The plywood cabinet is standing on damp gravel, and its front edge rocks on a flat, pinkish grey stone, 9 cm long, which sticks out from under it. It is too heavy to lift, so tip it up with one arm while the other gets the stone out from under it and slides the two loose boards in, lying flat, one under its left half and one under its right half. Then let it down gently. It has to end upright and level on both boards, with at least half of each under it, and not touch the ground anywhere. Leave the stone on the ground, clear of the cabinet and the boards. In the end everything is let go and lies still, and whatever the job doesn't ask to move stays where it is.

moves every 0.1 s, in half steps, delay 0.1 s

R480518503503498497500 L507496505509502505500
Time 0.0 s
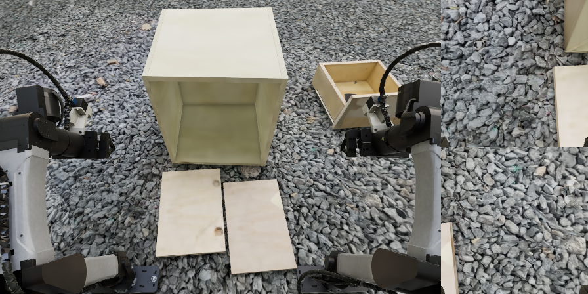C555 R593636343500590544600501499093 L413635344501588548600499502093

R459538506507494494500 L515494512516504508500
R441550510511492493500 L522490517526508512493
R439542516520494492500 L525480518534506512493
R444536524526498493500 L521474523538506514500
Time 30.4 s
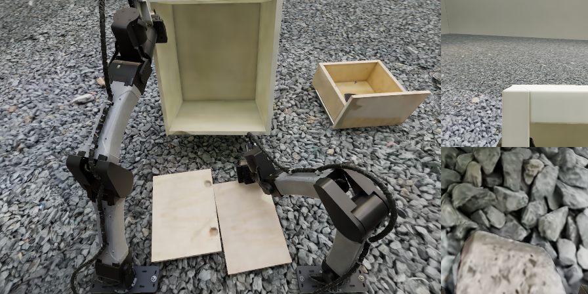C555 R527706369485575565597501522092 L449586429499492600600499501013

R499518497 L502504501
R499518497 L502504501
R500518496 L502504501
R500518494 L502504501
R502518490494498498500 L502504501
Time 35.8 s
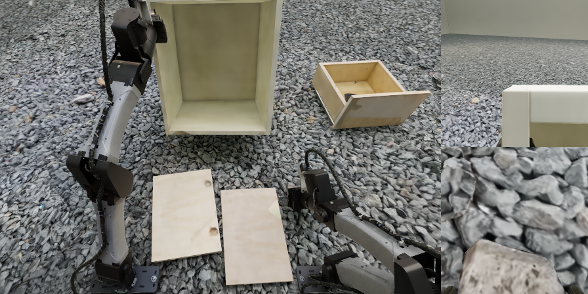C555 R571705339495583556600502506078 L449586429499492600600499501013

R526450552539498499500 L501504503
R511452562541496498500 L502504501
R511460562540498496500 L502504501
R510464559538500495500 L502504501
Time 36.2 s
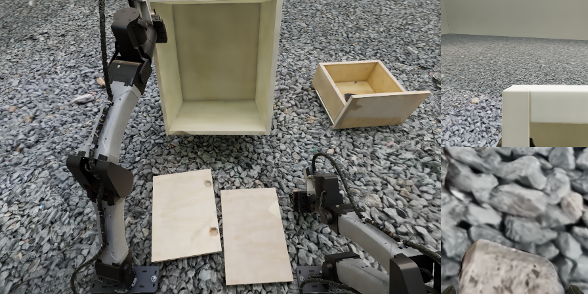C555 R572707339493582557600504508077 L449586429499492600600499501013

R512466555536504494500 L499504502
R512470549532504495500 L501504503
R511472547530504494500 L502504501
R511478540525504494500 L502504501
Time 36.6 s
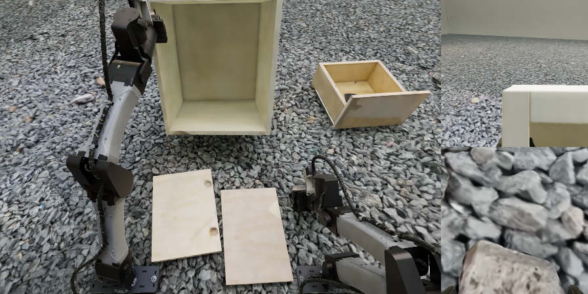C555 R572707343492578563600503508077 L449586429499492600600499501013

R512484532521504495500 L501504503
R511488528517504495500 L501504503
R513488522515504495500 L502504501
R513488516513504494500 L501504503
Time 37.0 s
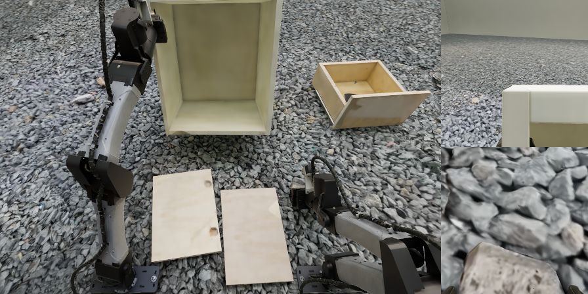C555 R572707346492575566600503509077 L449586429499492600600499501013

R513488511510504495500 L499504502
R514488509508504495500 L499504502
R514490509508506495500 L501504503
R514488509508504495500 L502504501
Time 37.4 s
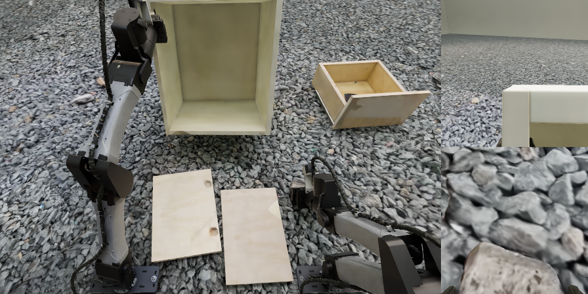C555 R572707346492574567600503509077 L449586429499492600600499501013

R514488507508504495500 L502504501
R514488507507504494500 L502504501
R514490507507504494500 L502504501
R514488507507506494500 L502504501
R514488507507506494500 L501504503
R514488507507504494500 L501504503
R514488507507504494500 L501504503
R514490507507504494516 L501504503
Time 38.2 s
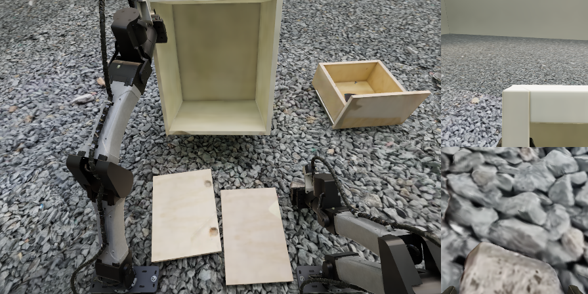C555 R572707346492574567600503509077 L449586429499492600600499501013

R514488507507506494516
R514488507507506494510 L501504503
R513490505506506496500 L501504503
R513494505504506495500 L501504503
